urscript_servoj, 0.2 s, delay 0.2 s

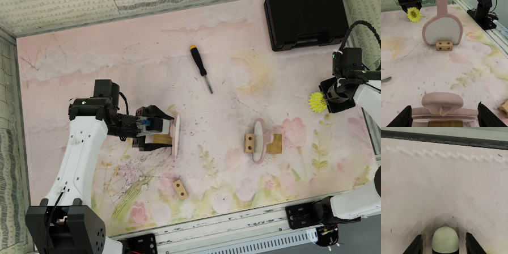R joints -12 108 70 -44 18 70, 341 -436 18, 3 -33 -94, -99 -11 1, 46. L joints -10 112 86 -73 62 101, 314 100 144, -24 -86 -45, -96 27 0, 70. Camera 216 59 832, 14 -3 -99, -19 -98 0
servoj([-0.2182, 1.8909, 1.2166, -0.7684, 0.3113, 1.2287]) # right
rq_move(128) # right
servoj([-0.1823, 1.9609, 1.5086, -1.2755, 1.0866, 1.7692]) # left
rq_move(61) # left

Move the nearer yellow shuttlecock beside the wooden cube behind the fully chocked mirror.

rq_move(157) # right
servoj([-0.1820, 1.9609, 1.5074, -1.2755, 1.0866, 1.7692]) # left
rq_move(53) # left
